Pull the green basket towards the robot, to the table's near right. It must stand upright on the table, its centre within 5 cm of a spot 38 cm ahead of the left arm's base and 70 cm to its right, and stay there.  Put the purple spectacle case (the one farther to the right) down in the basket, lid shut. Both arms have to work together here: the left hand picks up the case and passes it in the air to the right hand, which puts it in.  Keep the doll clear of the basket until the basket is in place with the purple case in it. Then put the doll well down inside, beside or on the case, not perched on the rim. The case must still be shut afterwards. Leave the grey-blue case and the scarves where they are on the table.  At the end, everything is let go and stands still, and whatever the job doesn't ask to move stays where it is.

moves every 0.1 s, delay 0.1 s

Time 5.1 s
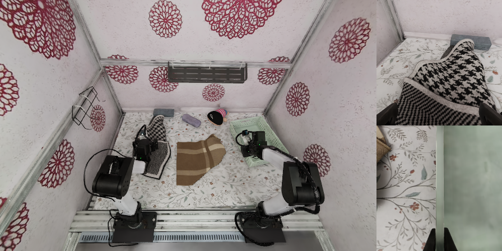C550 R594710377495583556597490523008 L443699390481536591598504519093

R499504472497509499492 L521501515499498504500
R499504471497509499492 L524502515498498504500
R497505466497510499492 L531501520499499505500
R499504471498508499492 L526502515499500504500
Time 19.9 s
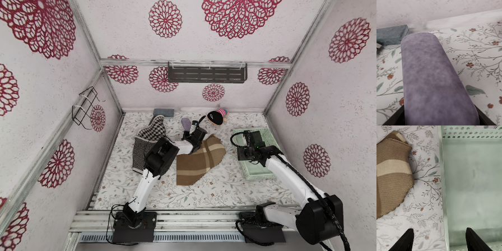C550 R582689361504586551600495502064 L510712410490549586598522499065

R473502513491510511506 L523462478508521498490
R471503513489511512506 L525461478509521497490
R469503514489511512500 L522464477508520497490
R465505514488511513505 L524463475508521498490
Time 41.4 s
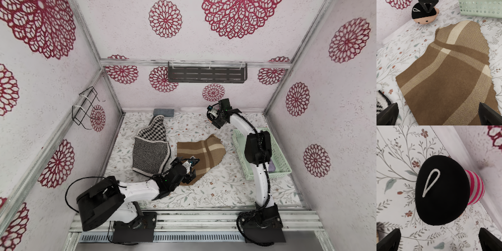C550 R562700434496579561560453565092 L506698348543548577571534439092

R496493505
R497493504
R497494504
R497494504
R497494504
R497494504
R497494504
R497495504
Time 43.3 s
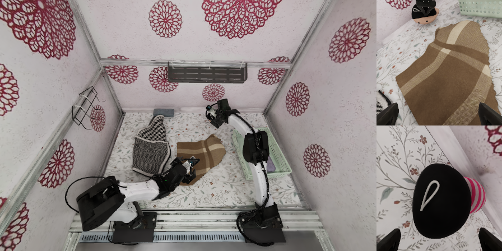C550 R559704439494578563560453564092 L506698348543548577571534439092

R503515517500499504500
R504512515500499503500
R503510512
R503510511
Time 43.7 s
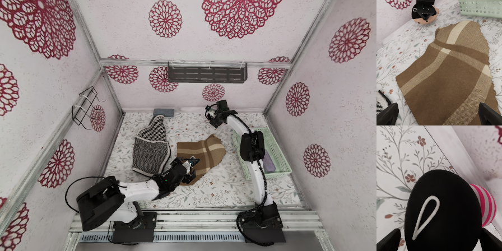C550 R559709443492577563561454564092 L506698348543548577571534439092

R503511510
R504513508
R505513506
R506515504497500500500
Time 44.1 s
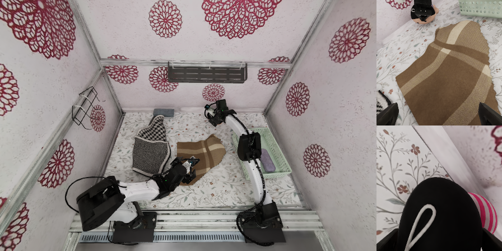C550 R557710449490575566561453563092 L506698348543548577571534439092

R507515501497500500500
R508516500497500500500
R508514500497500500500
R508514500497501500500
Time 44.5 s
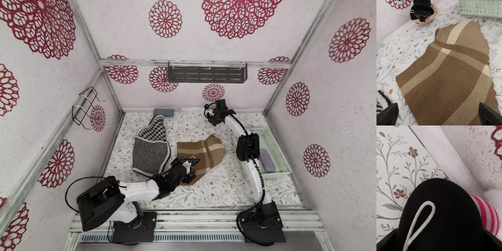C550 R557711450490574566561452563092 L506698348543548577571534439092

R508513499496501500460
R508512498496501500460
R508512497496501500460
R508512495495501500460
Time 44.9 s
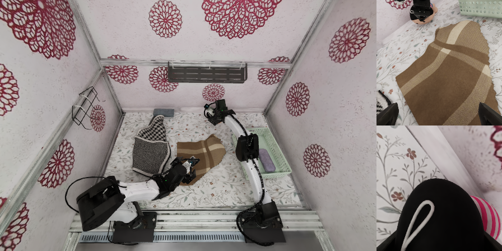C550 R557711451490574567561452563085 L506698348543548577571534439092

R508512495495501500460
R510503493496501500490
R511495491496501500490
R514481486495501500490
R517466482495501500490
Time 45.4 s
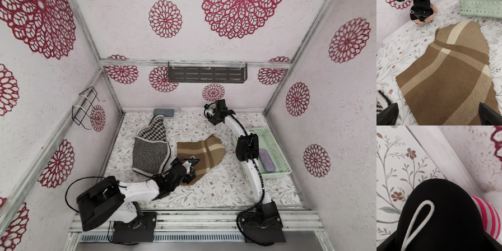C550 R557711451490574567561452563085 L506698348543548577571534439092

R521449475495501500490
R523432471
R526422466
R519432475503500501490
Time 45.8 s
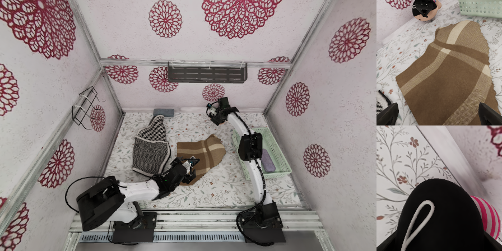C550 R561704445491579561562456565085 L506698348543548577571534439092

R521437472504500501490
R522452471503500501490
R526464463
R526463467504501502490
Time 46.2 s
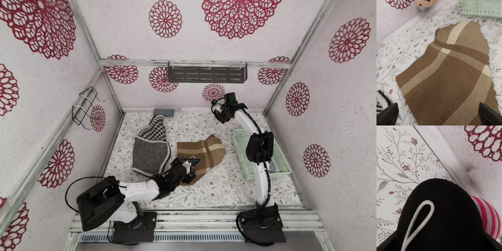C550 R568692433492580559562457566085 L506698348543548577571534439092

R526461469507500502490
R525461470508500502490
R525465467508499502490
R526468467508500502490
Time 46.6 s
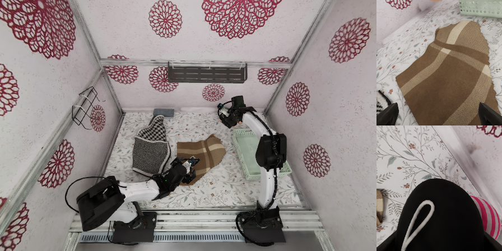C550 R575689423493581558563458565085 L506698348543548577571534439092

R527471465508500502490
R526471466508499502490
R518473477508499502490
R518474477507499501490
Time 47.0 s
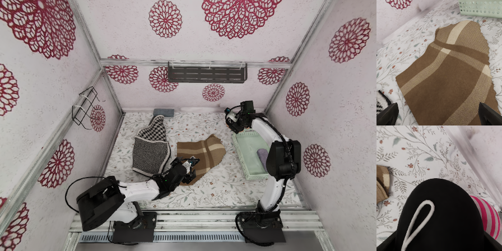C550 R583687411494581559564458564085 L506698348543548577571534439092

R518477474507498501490
R523480464505499501490
R519479472505499501490
R518477473506499501490
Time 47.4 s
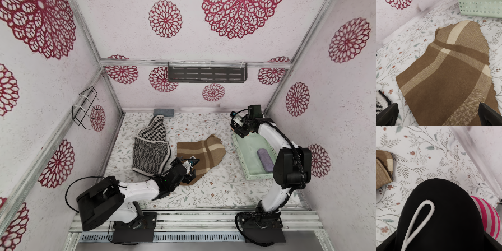C550 R590685403494580560565458563085 L506698348543548577571534439092

R518480470506498501490
R522485461504498501490
R517484471504499501490
R514484475504498501490
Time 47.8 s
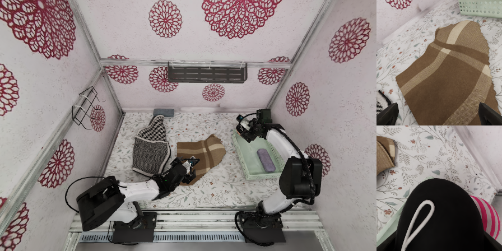C550 R597682393495578562566456561085 L506698348543548577571534439092

R510488475503498501490
R512492472
R512491474
R507489480502498501490
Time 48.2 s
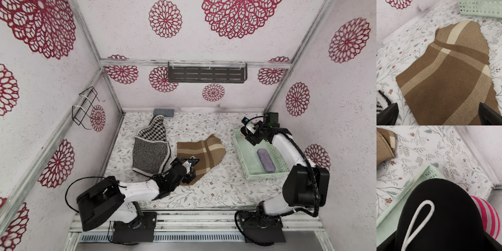C550 R601681388494578562566456561085 L506698348543548577571534439092

R505492481502498501490
R503494482
R504494482
R504493483
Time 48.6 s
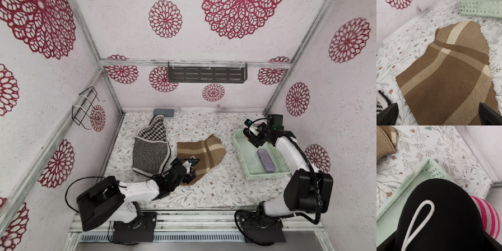C550 R603680384494578563565455561084 L506698348543548577571534439092

R504492484
R503494483
R502494484
R500495487
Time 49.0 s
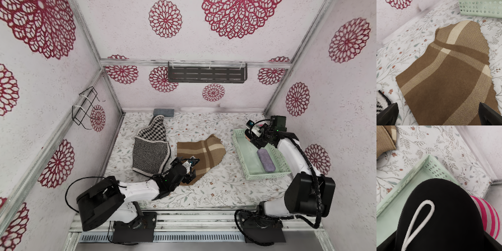C550 R605679382494577563565455561084 L506698348543548577571534439092

R499495489
R499495490
R499495490
R499495490
R499494491
R499494491
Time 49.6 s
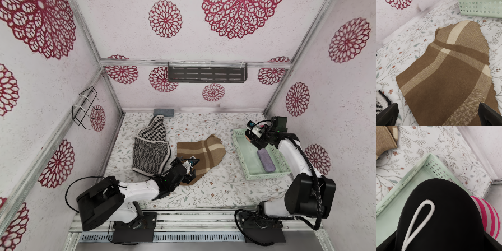C550 R605679382494577563565455561084 L506698348543548577571534439092

R499494493
R499497494
R499497494
R500497495
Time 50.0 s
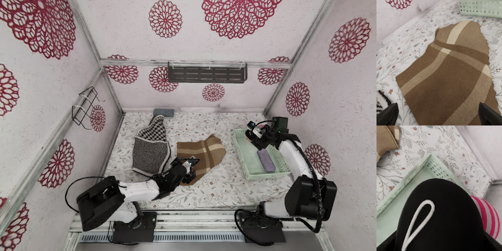C550 R605679381493577564565455561084 L506698348543548577571534439092

R499498497
R500498497
R500498497
R500498497
R500498497
R499498497
R499498497
R500498497
R500499498
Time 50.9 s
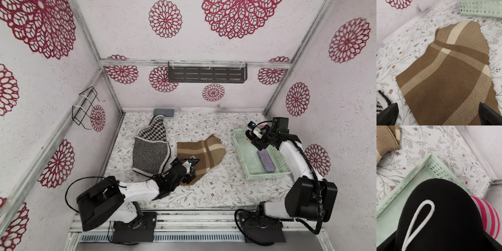C550 R605678380493577564565455561084 L506698348543548577571534439092

R500499498
R500499498
R499499498
R499499498
R500499498
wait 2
R499507499
R498515501
R498528503501499500490
R497535508503498500490
